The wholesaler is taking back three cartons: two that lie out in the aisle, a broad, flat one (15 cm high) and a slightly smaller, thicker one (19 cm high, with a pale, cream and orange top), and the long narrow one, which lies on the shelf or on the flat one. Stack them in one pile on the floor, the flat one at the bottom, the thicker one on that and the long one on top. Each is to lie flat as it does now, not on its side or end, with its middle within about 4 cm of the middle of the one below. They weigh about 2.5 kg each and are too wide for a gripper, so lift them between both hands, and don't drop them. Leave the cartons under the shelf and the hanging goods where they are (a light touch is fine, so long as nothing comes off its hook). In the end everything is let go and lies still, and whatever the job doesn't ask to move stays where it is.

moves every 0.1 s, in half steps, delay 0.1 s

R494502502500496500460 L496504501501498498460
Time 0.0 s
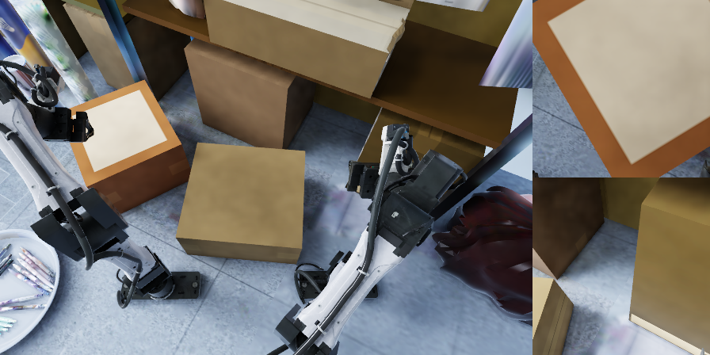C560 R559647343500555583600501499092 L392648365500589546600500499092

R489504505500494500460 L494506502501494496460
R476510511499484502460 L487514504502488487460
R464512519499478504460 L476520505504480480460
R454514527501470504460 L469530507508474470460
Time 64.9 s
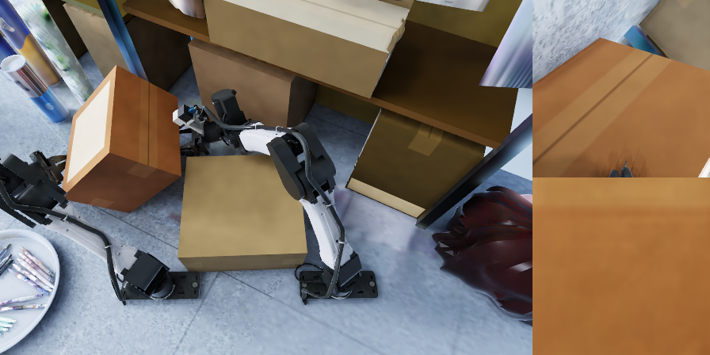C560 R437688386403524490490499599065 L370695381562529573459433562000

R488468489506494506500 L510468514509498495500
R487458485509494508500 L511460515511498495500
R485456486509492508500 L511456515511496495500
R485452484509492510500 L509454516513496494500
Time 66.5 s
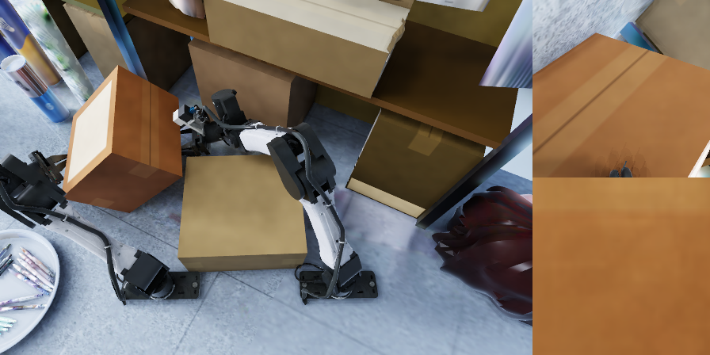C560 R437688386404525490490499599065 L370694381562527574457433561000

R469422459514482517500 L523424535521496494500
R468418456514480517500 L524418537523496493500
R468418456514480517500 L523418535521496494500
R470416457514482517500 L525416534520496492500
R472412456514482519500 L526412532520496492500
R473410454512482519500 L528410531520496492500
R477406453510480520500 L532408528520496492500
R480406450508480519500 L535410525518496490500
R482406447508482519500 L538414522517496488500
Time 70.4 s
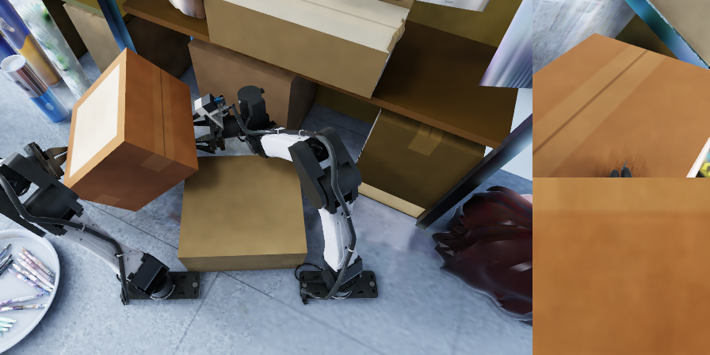C560 R451669379401506488488500599065 L383672372559530575458432560000

R499436454510492512500 L557416508515498489500
R499438454507494510500 L557416508515498489500
R499440456507496510500 L557418510515498489500
R499442456507496510500 L557418510517500486500
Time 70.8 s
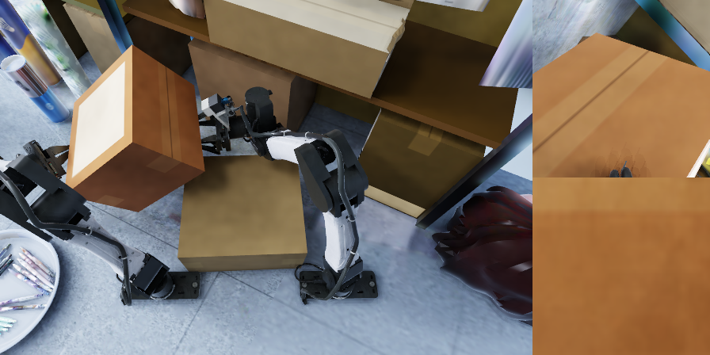C560 R455666377401503488488498599065 L387667370557532575459432560000

R498442459507496510500 L558420512517500486500
R491446463507496508500 L551428516519500486500
R489448466507496508500 L550430514518500484500
R488450466507496508500 L548430514518500484500
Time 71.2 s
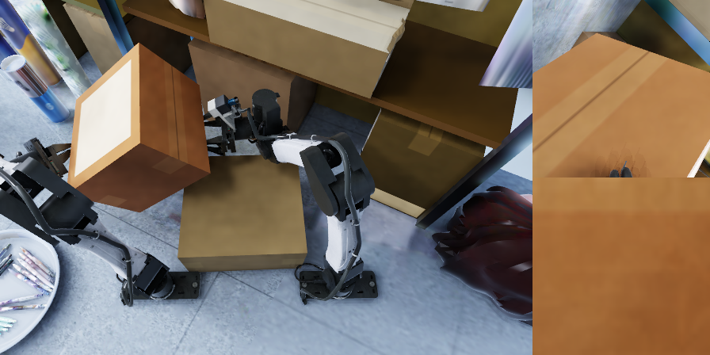C560 R457665375401502488488497599065 L390664369557533575460431560000

R488450466507498508500 L550430514518500484500
R486452467506498506500 L548432514518500482500
R486450469506498506500 L549432516519500481500
R486450469507498508500 L549432516519500481500
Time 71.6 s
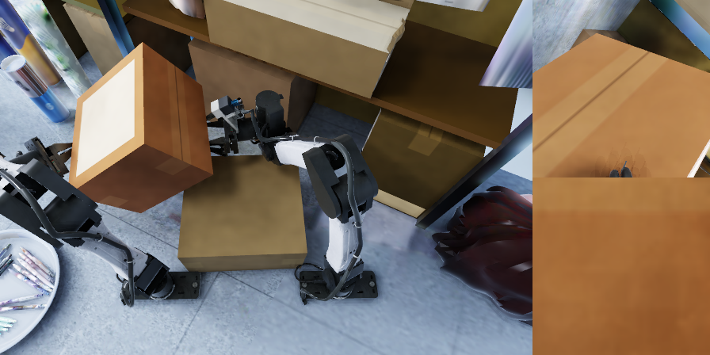C560 R459664374401501489489497599065 L392662368556534575461430560000

R486452469507498508500 L547432517519500481500
R483454472506498506500 L545432518520500483500
R481454472506498506500 L543434518520500483500
R479456473506498506500 L541438519520502483500
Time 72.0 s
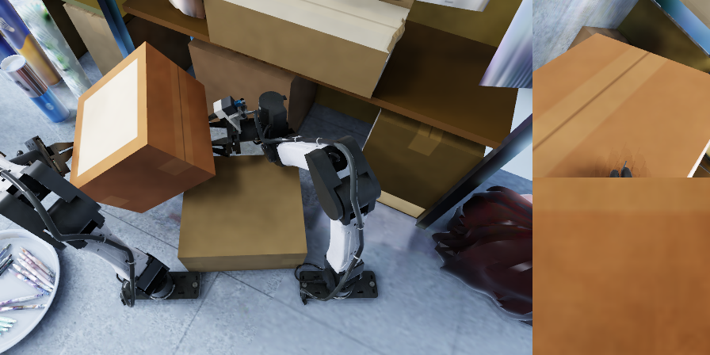C560 R461663373401500489489497599065 L393660367556534576461431560000

R477458474506498506500 L539442519520502483500
R475458474506498506500 L537442520520502483500
R476458476506498506500 L537442520519502481500
R476458476508498506500 L537442520521502481500
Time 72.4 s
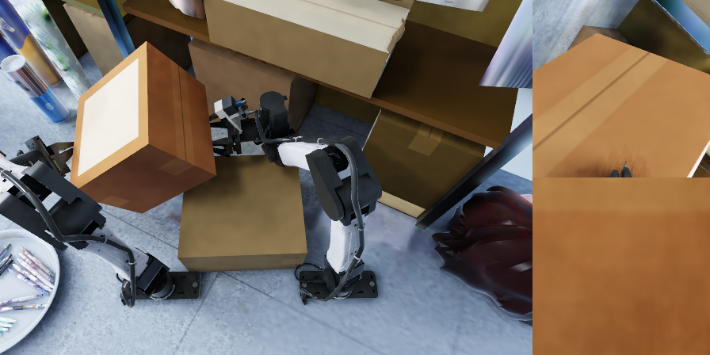C560 R461663373401500489489497599065 L393660367556534575461431561000

R476458476508498506500 L537442520521502481500
R476458476508498506500 L537442520521502481500
R476458476508498506500 L537442520521502481500
R476458476508498506500 L538442522521502481500
R476458476506498506500 L540442521521502481500
R484458476506500506500 L548436519521502481500
R489458472506502506500 L553432517521502481500
R499456469506504506500 L564424512522502483500
R503454468509504508500 L570416510523502485500
R507452469509504508500 L573412507524502484500
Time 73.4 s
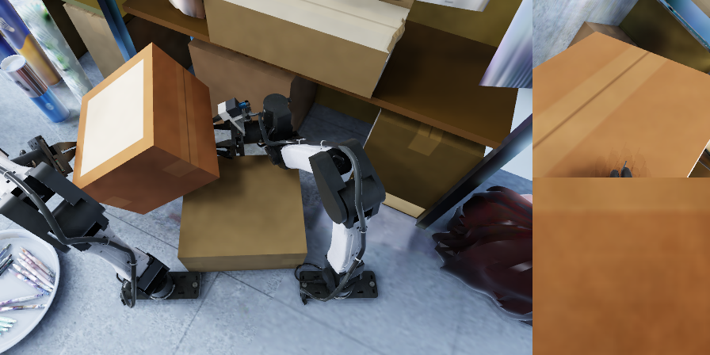C560 R464663372400501490490498599065 L396659366556535575461431561000

R508454470507506508500 L575414506524504484500
R508456470504508507500 L575418506524506482500
R506458473504508507500 L575418506524506482500
R506458473504508507500 L575418504524506482500
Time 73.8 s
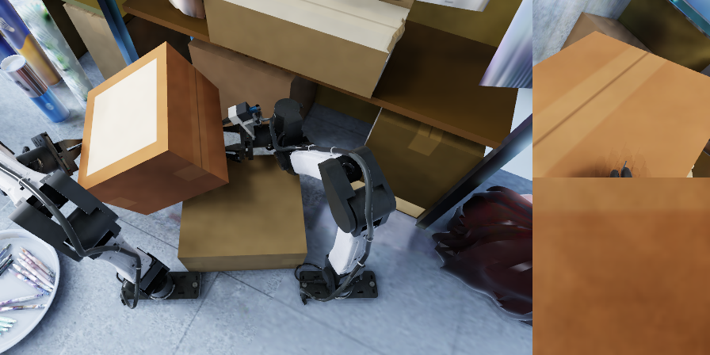C560 R469662369400500493493496600065 L402654365555535575464429560000

R507458475504510507500 L576418502524506482500
R508456472504510507500 L576418502526508482500
R509456474505510509500 L575420500526508482500
R509456476505510509500 L577422497526510482500
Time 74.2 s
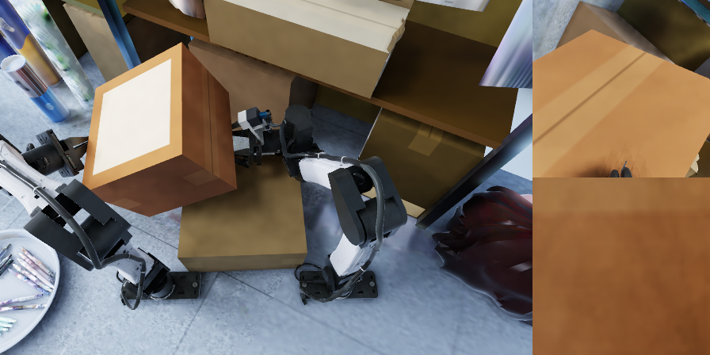C560 R475661365400499495496496600065 L408649363555536575466427559000

R510460478502512508500 L577422497526510482500
R512460478502512508500 L579422497526512482500
R513462479502514508500 L580424494526512482500
R515464481502514508500 L579424492528514481500
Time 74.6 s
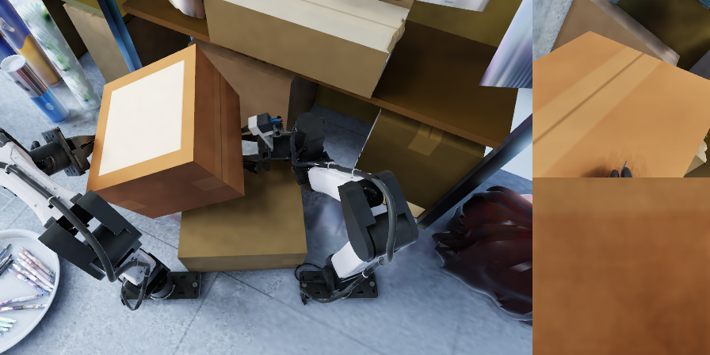C560 R481659360400498499500495600065 L414645361555536575470424558000

R516464483502516508500 L581426492527514479500
R518466484502516508500 L581428492527516479500
R519468486502518508500 L581428490527516479500
R507470496504516507500 L569434493525514478500
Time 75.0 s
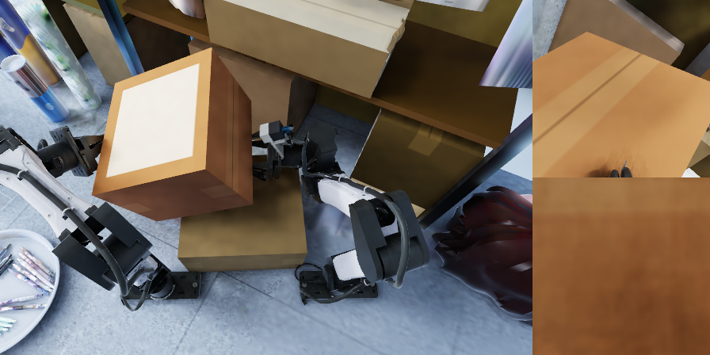C560 R486658355400497503503495600065 L420642359556536574473423558000

R504472499502514508500 L565438495524514476500
R503472503502516508500 L563442495521514475500
R505472503502516506500 L563442495524516476500
R500470506504514505500 L559442494524516476500
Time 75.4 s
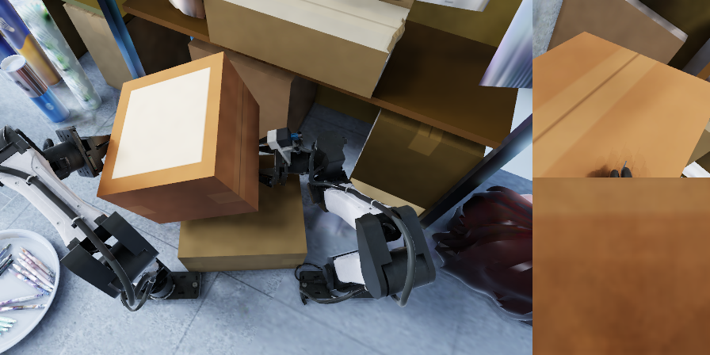C560 R490658352400497506507495600065 L424641357557536574474422558000

R499472511504514507500 L557444495524516476500
R499474511504516507500 L557446495524516476500
R503476510504516505500 L561444494522516476500
R500474513504514505500 L557444495522516476500
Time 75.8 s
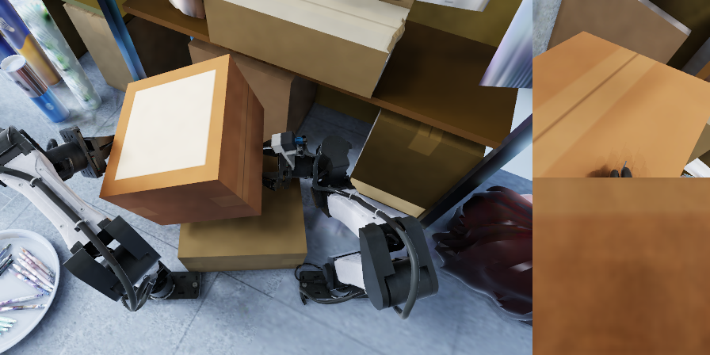C560 R491658350400497508508495600065 L426641357559536573475422558000

R496474516504514507500 L553444496521514475500
R493476519504514505500 L549448497521514475500
R493476519502514506500 L549448497521514475500
R492474521504514505500 L547446498521514475500
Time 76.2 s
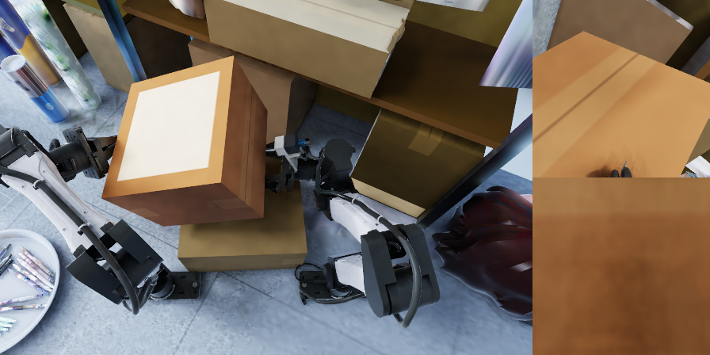C560 R493658349400497509509495599065 L427640356559536572476422558000

R490474522504514507500 L546446499521514475500
R491474524504514507500 L546446499522514476500
R491474524504514505500 L546446499521514475500
R489474524502514506500 L544446499521514475500
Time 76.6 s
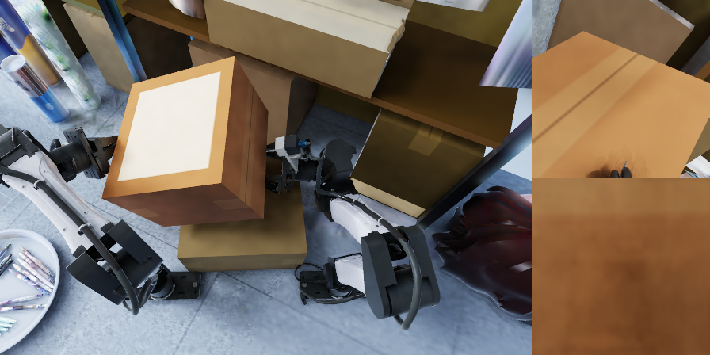C560 R493658349400497509509495599065 L428640356559536572476422558000

R489474524504514505500 L544446499521514475500
R489474524504512507500 L544446499524514476500
R489474524504512507500 L544446499521512475500
R490476528502514506500 L544446499521512475500
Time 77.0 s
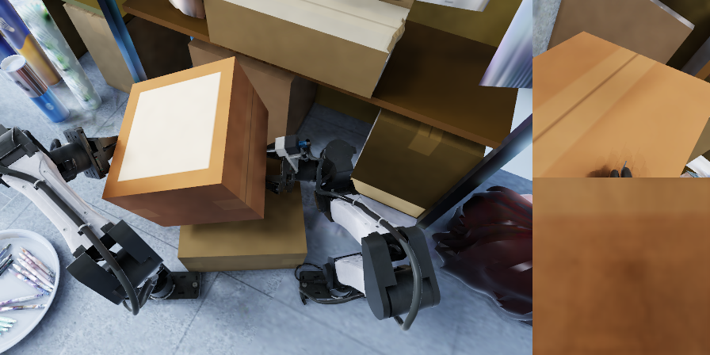C560 R493658349400496509509494599065 L428640356559535572476422558000

R490480530502516506500 L542448502521512475500
R497482530499518504500 L546450500521514475500
R503484530499520504500 L550450499521516475500
R510488526499524504500 L554452498521518473500
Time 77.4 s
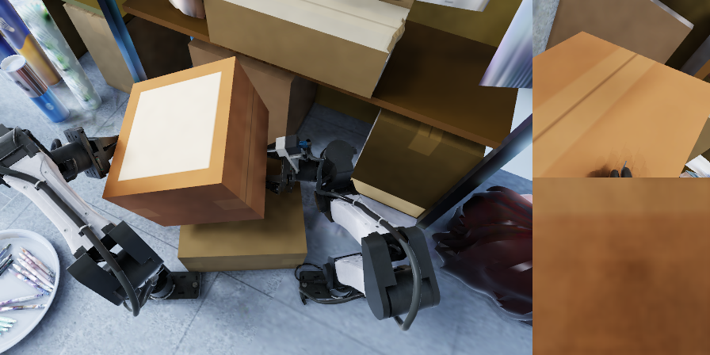C560 R494659348400497509509496599065 L428641356560535572476422558000

R516490526499528504500 L558454497521518473500
R523494526499530504500 L560456496518518471500
R526498530499530504500 L560458496518520469500
R528502531497532505500 L560462496515520466500
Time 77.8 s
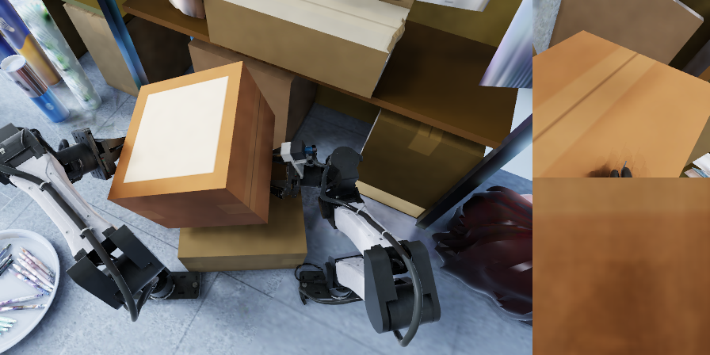C560 R497660346401497513513496599065 L431642356563535569478423559000

R531504532495534504500 L558466497513518467500
R531502532495534504500 L557466495510518465500
R529500533495532504500 L555462494511516467500
R522498539497530505500 L547460496512516469500
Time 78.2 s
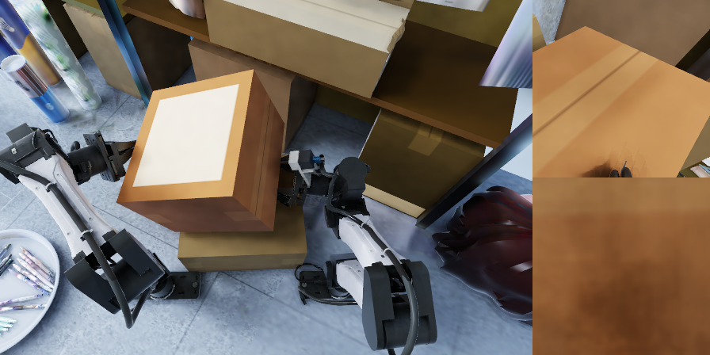C560 R501663343402498517517496598065 L436645355568535564479426563000

R519498540495530504500 L545462497511514467500
R517498543493530504500 L543462497511514467500
R519498540495530504500 L545462497511514467500
R516496545495528506500 L541458498512512469500
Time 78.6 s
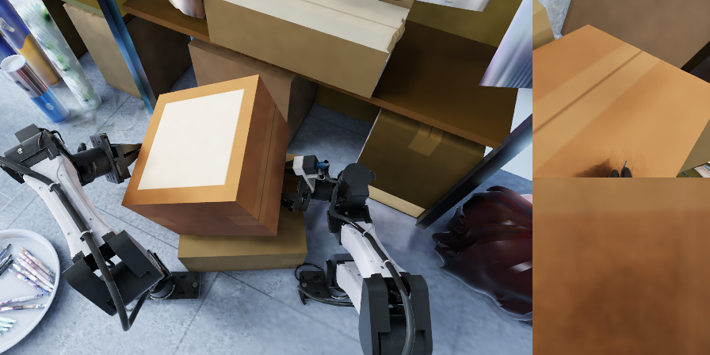C560 R503664341402498519519497598065 L438647355570536562479427565000

R516496545495528506500 L541460496512512469500
R518498545495530504500 L543464495509514468500
R518498545495530504500 L541464496509514468500
R516494545497530505500 L539464497510512470500
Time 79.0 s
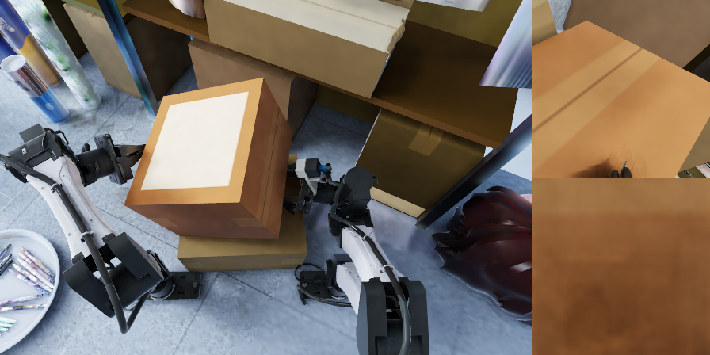C560 R504665340402498520520498598065 L440648355572535560479429567000

R513492550497528505500 L535462498510510470500
R511490551497528505500 L533462498510510470500
R510488551499528504500 L531460499512510471500
R510488551499528504500 L531458499513510473500
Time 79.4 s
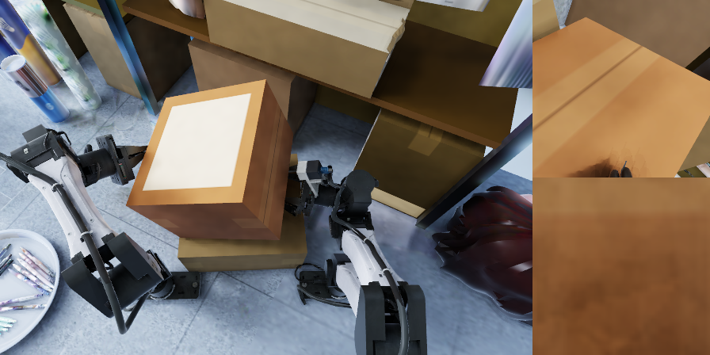C560 R505666340402498520520499598065 L440648354572535560479429567000

R510488551499528504500 L531458499512510471500
R510488551499528504500 L531458499512510471500
R510488551499528504500 L531458499513510473500
R510488551499528504500 L531458499513510473500
R508490546497524503500 L529468499509508476500
R507492538497520503500 L527478500508508479500
R506492532497516503500 L525484499507506481500
R504492526497514503500 L521486500505506484500
R502494520497510503500 L516488499502506487500
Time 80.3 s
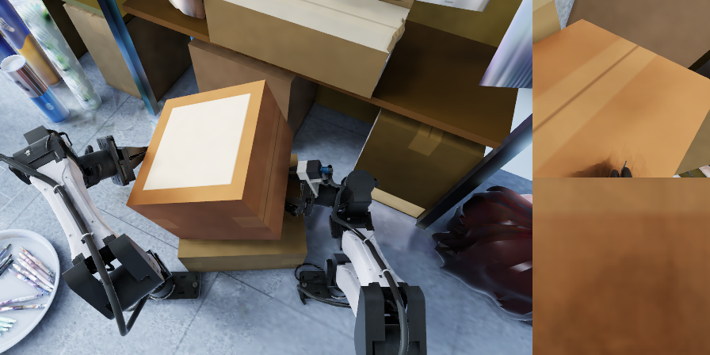C560 R505666339402498520520501598065 L440649354572535560479429567000

R500496515496506501500 L513492500501504489500
R499498509494502502500 L509496501500504492500
R497498503494500502500 L504502501498502494500
R497502505494502500500 L497498503498500494500
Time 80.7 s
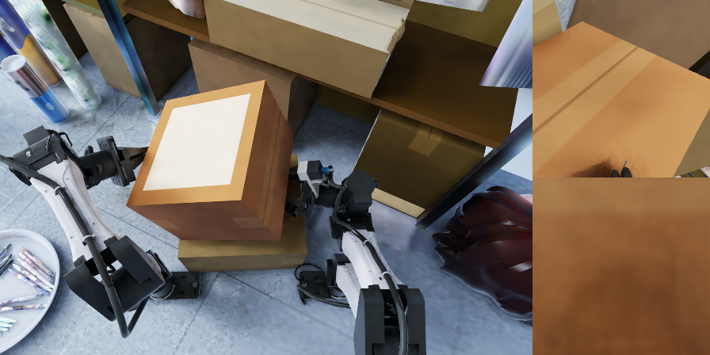C560 R505666339402498520520501598065 L440649354571536560480428567000

R500506506493506498500 L491492505500498494500
R502512508494508495500 L483488507501494496500
R504514513498512492500 L476486511503492497500
R506514519499512490500 L469486516504492501500
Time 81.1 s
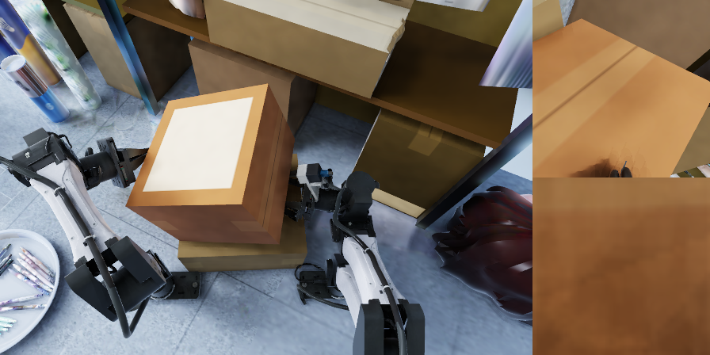C560 R505668336402501520520505598065 L441648353571534561477429566000

R510512524502514487500 L464492517501490504500
R511514528504512484500 L458498519500488506500
R513518529505512484500 L456502520495488506500
R515520527509510483500 L453504518495488506500
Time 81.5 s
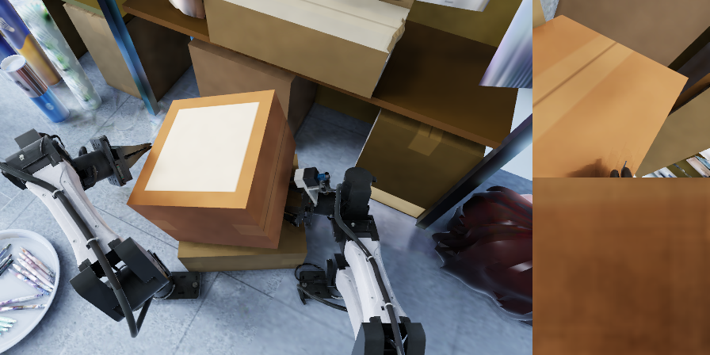C560 R505671335403507521522507597065 L439644353569531565474427563000

R515522527509508483500 L454504520495488506500
R515522527507506483500 L460510519493490504500
R515522527507504483500 L466514519490494503500
R515524527507502483500 L470516518490494503500
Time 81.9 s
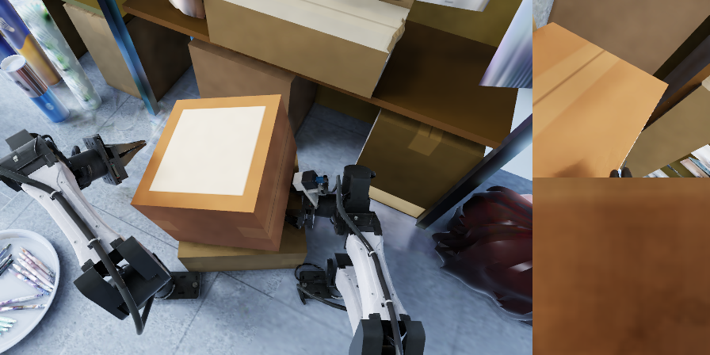C560 R507675335403513522523506597065 L437643354566531568473425560000

R514524525505500484500 L470518518490494503500
R515518523507500488500 L469518516490494501500
R516512518506500492500 L469518516490496503500
R519504513505500496500 L475516514492496502500
